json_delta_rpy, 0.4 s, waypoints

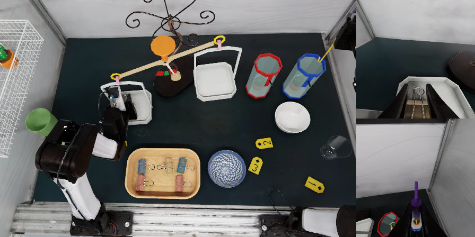R 473 -386 396, 95 -15 -26, -16 -99 -1, 14. L 445 268 52, 96 5 -29, 7 -100 5, 32. Camera 9 0 876, 39 7 -92, 2 -100 -7

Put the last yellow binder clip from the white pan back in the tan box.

{"right": {"position": {"x": -0.1, "y": 0.0, "z": 0.2}, "rotation": {"roll": 0.1, "pitch": 0.0, "yaw": 0.0}, "grip": 0.00}, "left": {"position": {"x": -1.5, "y": 0.0, "z": -5.0}, "rotation": {"roll": -0.3, "pitch": 0.6, "yaw": 0.6}}}
